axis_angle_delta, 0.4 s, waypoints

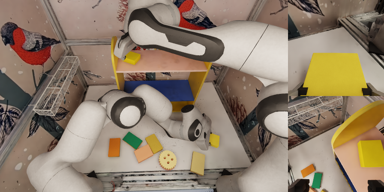R 465 137 543, 17 30 -94, 87 -50 0, 77. L 252 -314 82, -26 -59 -77, -92 40 0, 58. Camera -88 73 894, 64 0 -77, -1 -100 -1

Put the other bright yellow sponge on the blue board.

right position: 0.0 0.0 0.0; gripper: 7.8
left position: 7.9 9.3 5.2; rotation: 0.00 0.00 1.00 27.1; gripper: 5.4
